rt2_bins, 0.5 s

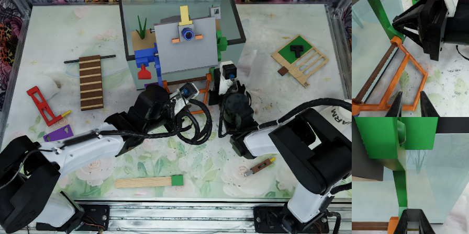R 413 -111 100, 97 18 -17, 18 -98 -1, 15. L 315 -7 94, 54 -61 -58, -81 -57 -14, 25. Camera -1 3 844, 34 2 -94, 1 -100 -2

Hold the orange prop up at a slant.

0 123 127 131 129 125 128 152 128 128 128 128 128 128 184
